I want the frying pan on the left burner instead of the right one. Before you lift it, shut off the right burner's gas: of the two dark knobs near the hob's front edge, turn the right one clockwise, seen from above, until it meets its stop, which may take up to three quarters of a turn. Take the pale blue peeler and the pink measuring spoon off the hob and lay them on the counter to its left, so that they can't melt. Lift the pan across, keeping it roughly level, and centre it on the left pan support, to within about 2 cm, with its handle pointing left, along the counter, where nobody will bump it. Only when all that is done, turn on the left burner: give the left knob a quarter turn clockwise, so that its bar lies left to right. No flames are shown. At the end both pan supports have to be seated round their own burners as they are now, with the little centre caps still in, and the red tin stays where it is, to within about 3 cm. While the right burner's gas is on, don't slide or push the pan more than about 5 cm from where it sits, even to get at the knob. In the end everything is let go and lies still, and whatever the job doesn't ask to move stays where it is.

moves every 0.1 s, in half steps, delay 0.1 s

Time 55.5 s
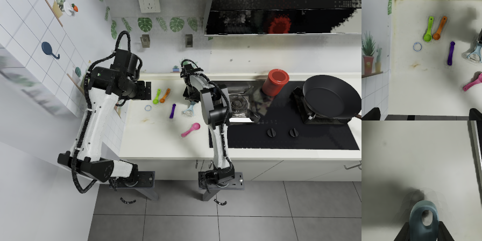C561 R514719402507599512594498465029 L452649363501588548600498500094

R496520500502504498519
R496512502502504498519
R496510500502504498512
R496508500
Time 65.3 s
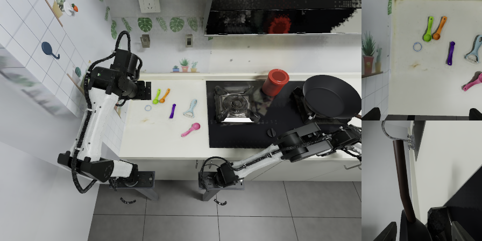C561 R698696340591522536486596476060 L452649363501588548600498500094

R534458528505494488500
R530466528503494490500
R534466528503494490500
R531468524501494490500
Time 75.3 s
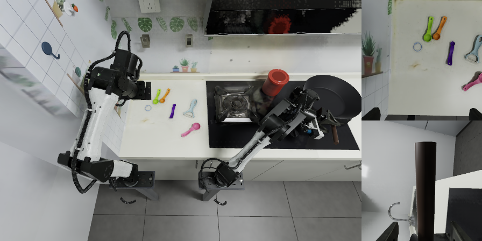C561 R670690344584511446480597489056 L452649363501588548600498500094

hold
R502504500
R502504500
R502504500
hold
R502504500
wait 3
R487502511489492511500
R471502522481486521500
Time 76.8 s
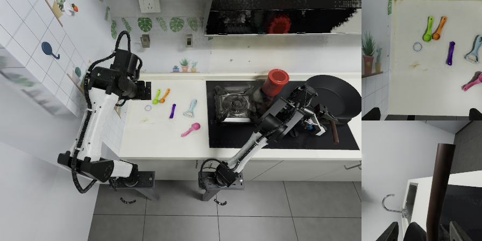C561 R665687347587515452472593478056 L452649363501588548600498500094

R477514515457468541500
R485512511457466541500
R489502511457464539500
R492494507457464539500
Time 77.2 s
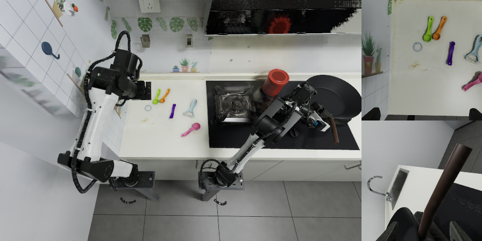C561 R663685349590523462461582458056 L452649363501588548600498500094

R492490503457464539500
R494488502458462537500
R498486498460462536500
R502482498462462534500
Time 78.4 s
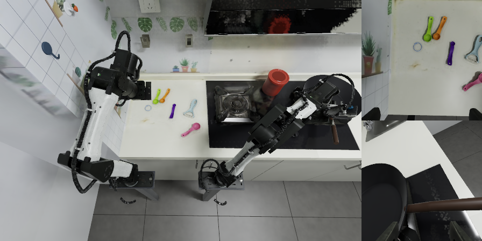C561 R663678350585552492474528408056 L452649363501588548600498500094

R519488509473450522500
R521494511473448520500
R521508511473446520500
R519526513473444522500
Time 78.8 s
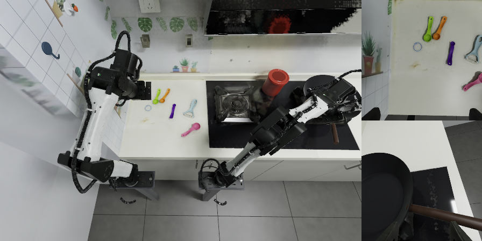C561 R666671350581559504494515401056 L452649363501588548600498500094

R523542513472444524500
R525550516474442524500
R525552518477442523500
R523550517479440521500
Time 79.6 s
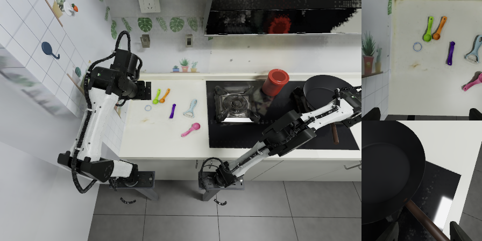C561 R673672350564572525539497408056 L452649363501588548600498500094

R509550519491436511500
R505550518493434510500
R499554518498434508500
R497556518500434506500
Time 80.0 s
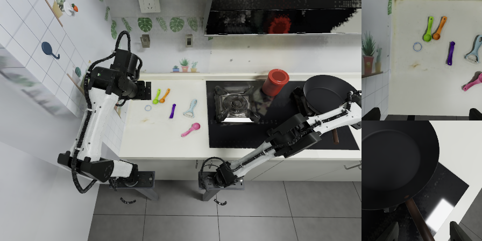C561 R675673350552576539565494424056 L452649363501588548600498500094

R495558518504436504496
R497556518506440502500
R497552518508450502500
R499548518510454501500
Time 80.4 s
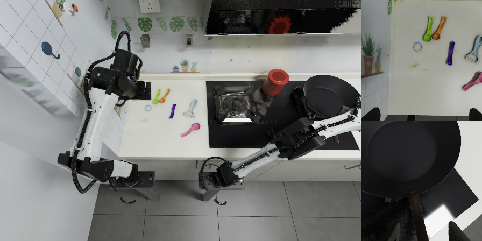C561 R674677350540576551583494445053 L452649363501588548600498500094

R499548516512456501500
R499548514512456499500
R501546512512468501500
R499540512510478505500
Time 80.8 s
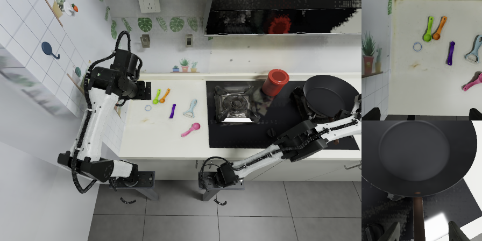C561 R674679351532574559592492460053 L452649363501588548600498500094

R501534512508486504500
R501534512508490506500
R503536510507492508500
R503536510507494508500
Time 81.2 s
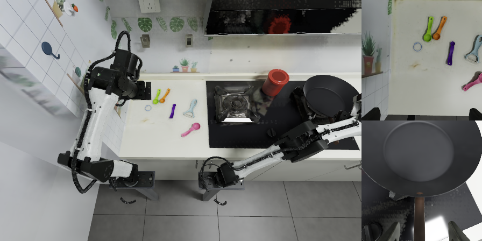C561 R674679351530573561593491465053 L452649363501588548600498500094

R503536508505494508500
R503538508505494508500
R503538508505494508500
R505536508505494508500
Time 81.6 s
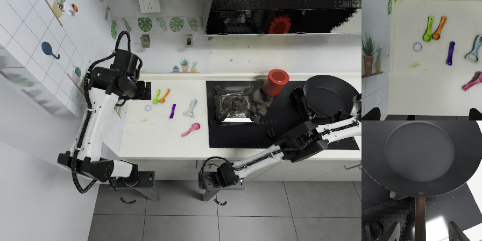C561 R674679352529573561594492466053 L452649363501588548600498500094

R505536508507494508500
R505536508508496506500
R503538508507496508500
R503540508505496508500
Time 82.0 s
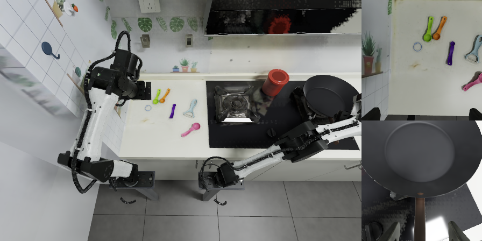C561 R674679352529573562594492466053 L452649363501588548600498500094

R505534508506496506500
R505534508508496506500
R505534508508496506500
R505536508508496506500
R505536508506496506500
R505534508508496506500
R505534508508496506500
R505534508508496506500
R505534508508496506500
R505534508508496506500
R508534506506496506500
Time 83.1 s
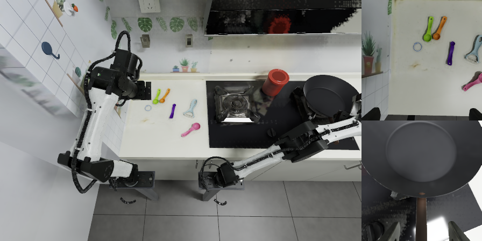C561 R673680352528573562594493466053 L452649363501588548600498500094

R508532504504498504500
R506522500
R504506500
R506498500
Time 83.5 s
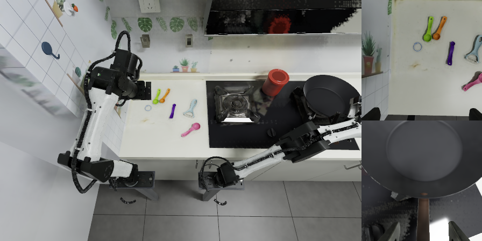C561 R674684353525573564594496467053 L452649363501588548600498500094

R504498500
R504498500
R504498500
R502526502502500504492
R502554506503500508492
R498570508505504514487
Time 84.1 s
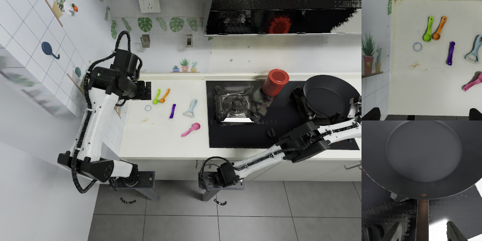C561 R674686353525573564595497468048 L452649363501588548600498500094

R496570508507510516491
R493546512511518523490
R489524515512524529494
R483502519514528537493
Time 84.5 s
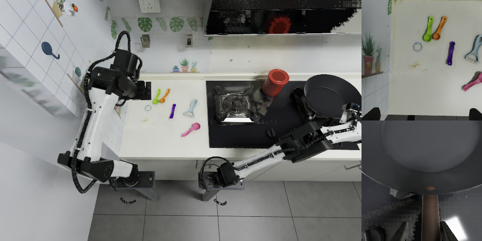C561 R672696353521574565593506463034 L452649363501588548600498500094

R471502518513532545500
R473504512510524537491
R475506510504514526492
R475506508503506518475
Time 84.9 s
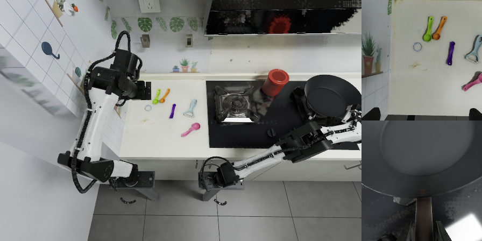C561 R672696354520572566586520453024 L452649363501588548600498500094

R477506509501502514479
R480508507499502512483
R480508507499502512483
R480506507499502512483
R483472513503500508490
R485438517508498502490
R483410521512496499490
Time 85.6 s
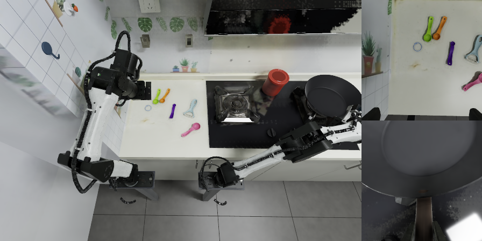C561 R672695354519572566585521452018 L452649363501588548600498500094

R482388525516496495490
R476388527519496491490
R472386526521494489490
R464384526521494487490
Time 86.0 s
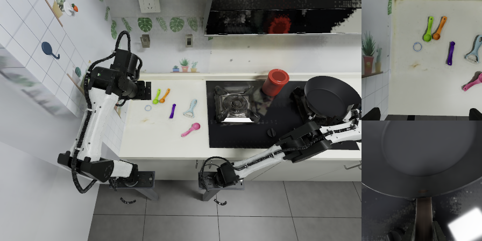C561 R670694353517574564584523451018 L452649363501588548600498500094

R454378525521494487490
R458378525521494487490
R470380528521494485490
R482382531521494483490
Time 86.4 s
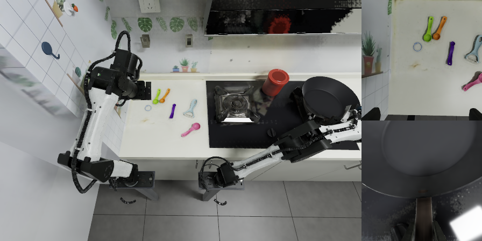C561 R666693352516575564583525451018 L452649363501588548600498500094

R484384531521494483490
R484382531521494483490
R484382531521494483490
R484382531521494483490
R484384531521494483490
R484384531521494483490
R484384531521494481490
R486386531521494481490
R488386531521492481490
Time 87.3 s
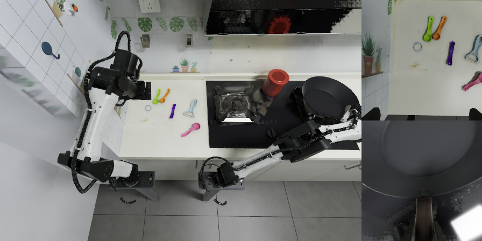C561 R666692352515575564583526450018 L452649363501588548600498500094

R488388531521492479490
R490388529521492479490
R490388529521492479490
R490388529521492479490
R488388531521492479490
R490388529521492479490
R492390530521492479490
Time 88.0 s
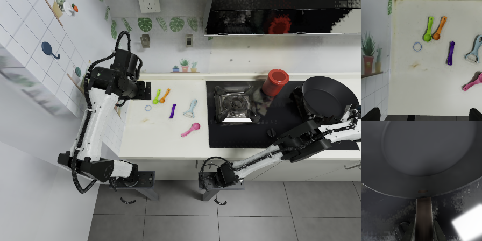C561 R665692352515575564582527450018 L452649363501588548600498500094

R496394530521492477490
R498394530522492475490
R498394530522492475490
R498394528522490475490
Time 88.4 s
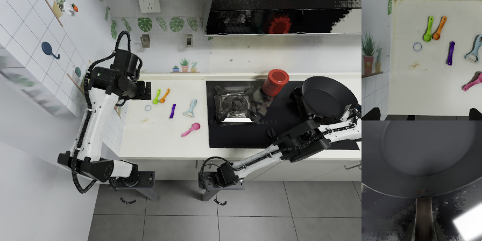C561 R664692352514576564582527449018 L452649363501588548600498500094

R498396528522490475490
R498396528522490475490
R498396528522490475490
R498396528522490475490
R498396528522490475490
R498396528522490475490
R498396528522490475490
R500398528522490475490
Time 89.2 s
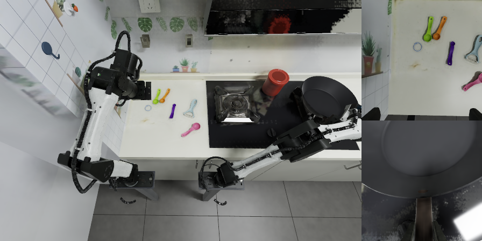C561 R664691352514576564581528449018 L452649363501588548600498500094

R504402528522490473490
R508412529520490475490
R510426525519492477490
R512436525519492479490
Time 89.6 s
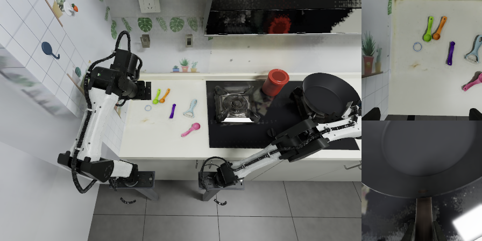C561 R662686353515575564582527450018 L452649363501588548600498500094

R515440523519492479490
R515440523517492479490
R515438523517492479490
R515438523517492479490
R515440523517492479490
R515438523517492479490
R515438523517492479490
R515440523517492479490
R515440523517492479490
R515438523517492479490
R515438523517492479490
R515440523517492479490
R515438523517492479490
R515438521517492479490
R515440523517492479490
R515438523517492479490
R515438523517492479490
R515440521517492479490
R490414507518494473490
R466388494518498465490
R446378491516510461490
R450368495517520453490
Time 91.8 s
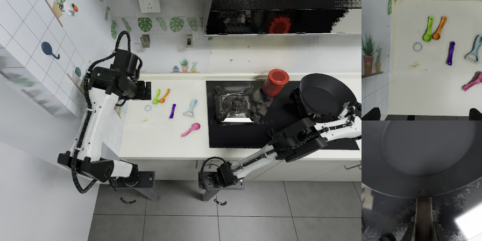C561 R655685351514575564581528448018 L452649363501588548600498500094

R480378505515522447490
R491394511515528447490
R495414514515536451490
R505430508513536457490
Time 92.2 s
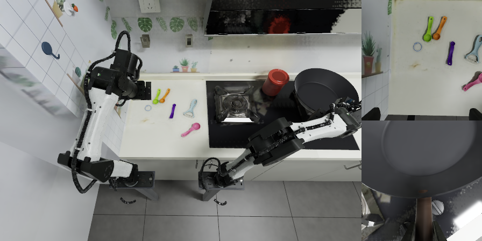C561 R641674349526573563578523442018 L452649363501588548600498500094

R504428506513540459490
R510420507515544453490
R512410507515546449490
R509398511519548447490
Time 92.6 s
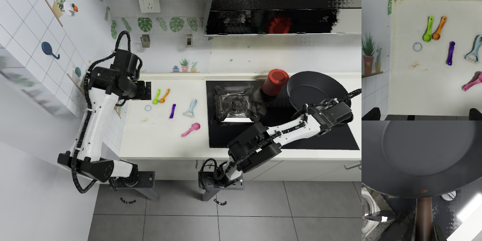C561 R627674349534574558569522432018 L452649363501588548600498500094

R513390517521548445490
R513390519524552443490
R539394514523548445490
R541398515523550447490
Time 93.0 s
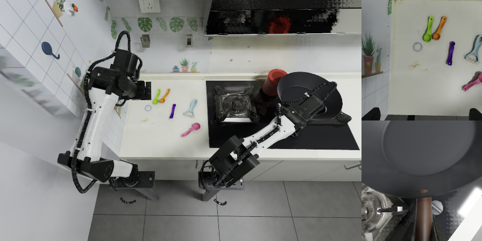C561 R609673350542574553561520423018 L452649363501588548600498500094

R539402514525554447490
R523406513523560449490
R538404508525554449490
R536402508525556451490
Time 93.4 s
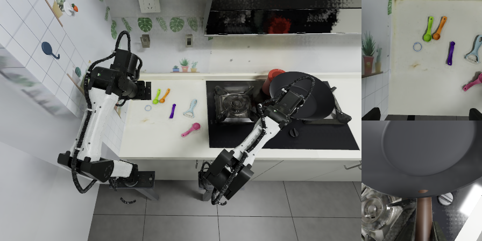C561 R598673353547573549555520419018 L452649363501588548600498500094

R534408504523562449490
R522416499521568451490
R534420494521564453490
R535426492519564451490
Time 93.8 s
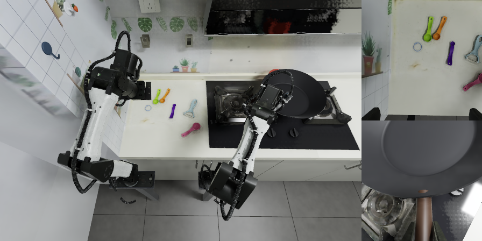C561 R587671357550572548551520416018 L452649363501588548600498500094

R533430492515568447490
R522432493514570443490
R542430495514564443490
R544428503514562439490
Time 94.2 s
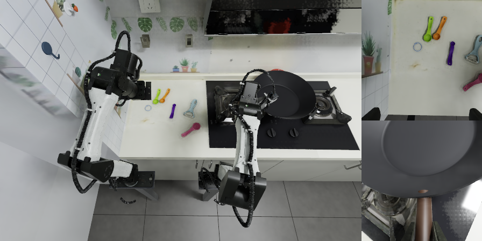C561 R575673358553573544546519413018 L452649363501588548600498500094

R539426510512562433490
R531420516511562427490
R514412533513554423490
R501408548515548419490
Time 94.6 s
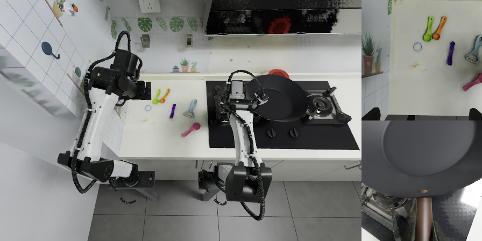C561 R569676359554574539541517410018 L452649363501588548600498500094

R497406552513546415490
R486410561512544411490
R469414572510540406490
R457418581508536406490
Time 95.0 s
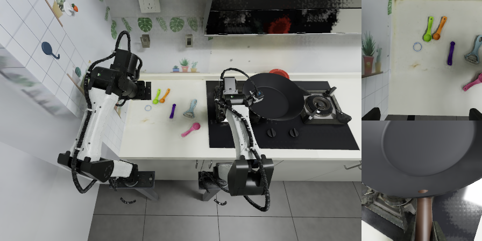C561 R565675362555574538537519409018 L452649363501588548600498500094

R436420598508532404490
R421422609508528402490
R432422602510528402490
R425422606508526400490
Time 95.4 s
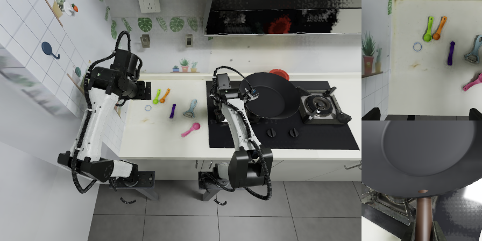C561 R561676365555575537535519408018 L452649363501588548600498500094

R427422606506526398490
R427422606506524398490
R427422608506524398490
R427422608506522398490
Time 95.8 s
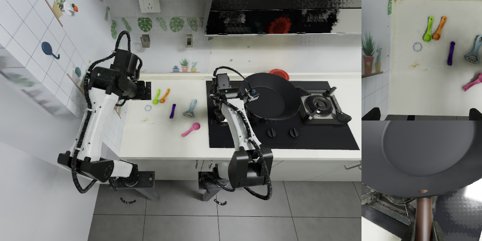C561 R561676364555575536533520408018 L452649363501588548600498500094

R427422608506522398490
R425424604506522398490
R411434609506520400490
R413442605508518402490
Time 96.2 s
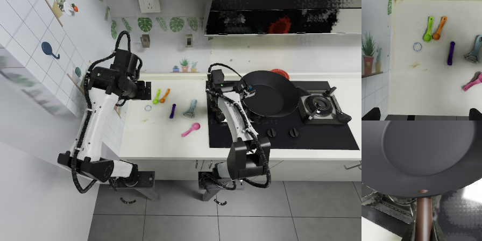C561 R557675369557574534532518407018 L452649363501588548600498500094

R428446594508518400490
R443446585508520398490
R444452589506520398490
R442458595506518396490
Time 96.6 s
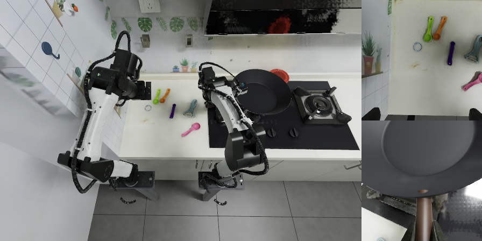C561 R552676372557575534531519407018 L452649363501588548600498500094

R438462602506516398490
R438468600508514398490
R444470591508510400490
R474468565510506404490
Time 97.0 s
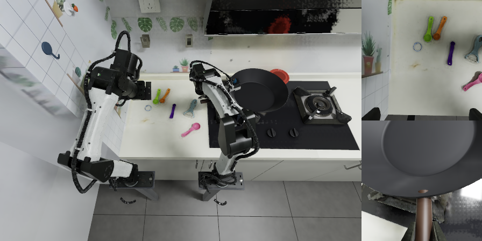C561 R544678380563573527525514404018 L452649363501588548600498500094

R526452530510504408490
R580420497508504408490
R607400495508502408490
R604400496502496406490
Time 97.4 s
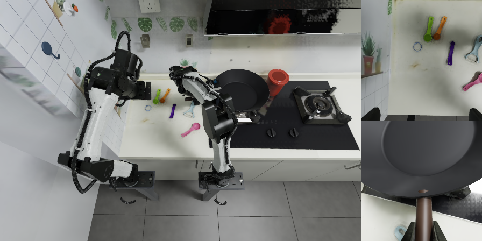C561 R531686386564573526520517404018 L452649363501588548600498500094

R598404498498492404490
R594404498498490404490
R594404498498490404490
R594404498496490404490
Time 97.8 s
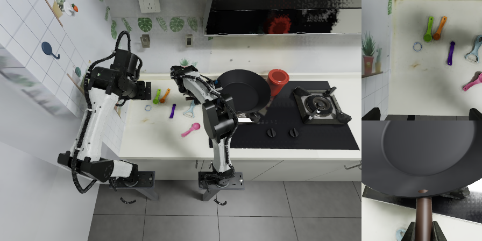C561 R531686386564573525517519403018 L452649363501588548600498500094

R594404498496490404490
R594404498496488404490
R594404498496488404490
R594404498494488403490
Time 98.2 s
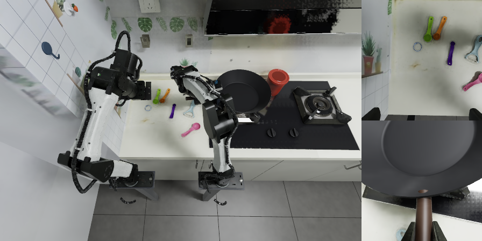C561 R531686386564573525516519403018 L452649363501588548600498500094

R594418504494492403490
R595432512492494403490
R595444516492498403490
R597456518488498405490
R595460512486498409490
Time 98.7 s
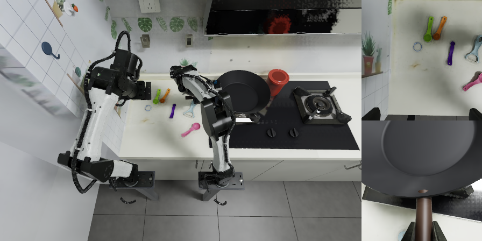C561 R531689388565572523513519403018 L452649363501588548600498500094

R592460504485496413490
R585464493483494421490
R579470483478494429490
R572486476474494440506
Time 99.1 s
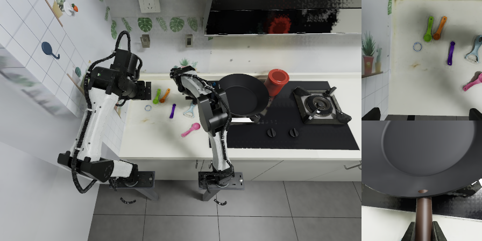C561 R531694390566573518507518402018 L452649363501588548600498500094

R566502472471494448500
R568504472469494448500
R568502472467492446534
R568502472467492446534
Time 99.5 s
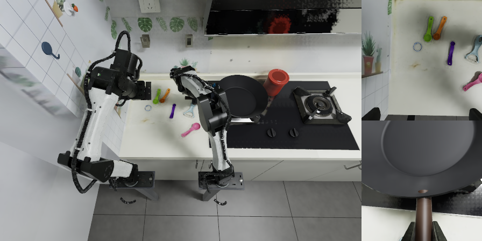C561 R531695390566573518505520402025 L452649363501588548600498500094

R566504470467492446519
R566508466465494448500
R566508466465494448500
R564510466465494450500
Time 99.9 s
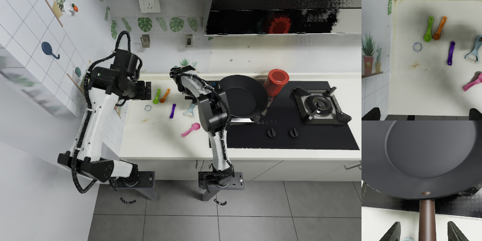C561 R531694391567572519506521402051 L452649363501588548600498500094

R556488469475492456500
R548468475482492463500
R541450479492490469500
R533430482499490476500
R535444478496490474500
R539472478488494469500
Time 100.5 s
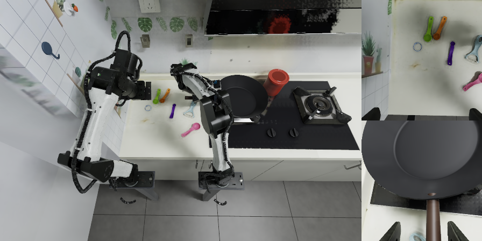C561 R531686392564573526506529404051 L452649363501588548600498500094

R542504475478494465500
R542518473472496462500
R544520473472496462500
R544518473472496462500
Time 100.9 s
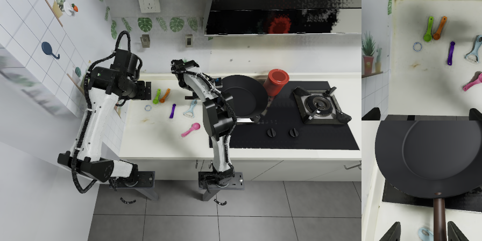C561 R530683392562573529506533406051 L452649363501588548600498500094

R544518473474496460500
R544518473474496460500
R544518473474496460500
R544518473474496460500
R544518473474496460500
R544518473474496460500
R544518473474496460500
R542514477476496462500
R537506482482498469500
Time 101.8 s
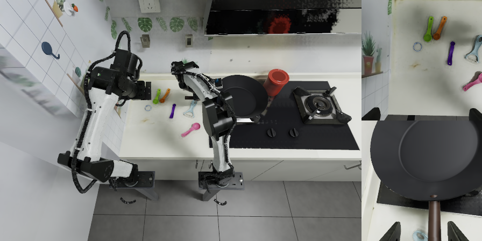C561 R532685391564572526508528404051 L452649363501588548600498500094

R533498486486498471500
R533496486488498471500
R533496488488498473500
R531496488488498473500
